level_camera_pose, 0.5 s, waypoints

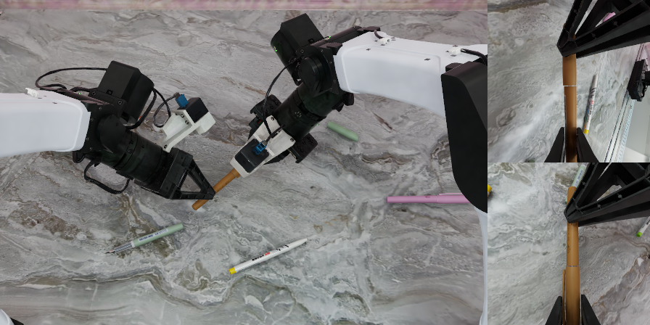R 7 656 430, -59 80 -14, -67 -38 64, 16. L -64 656 372, 75 66 -9, 52 -66 -54, 10. Camera 724, -1 84 54, 100 1 0
R502664357441580486433462564016 L484664343575566491552434446010

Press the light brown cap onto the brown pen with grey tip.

R509659361442581487437466569000 L477658343573569499559437450031
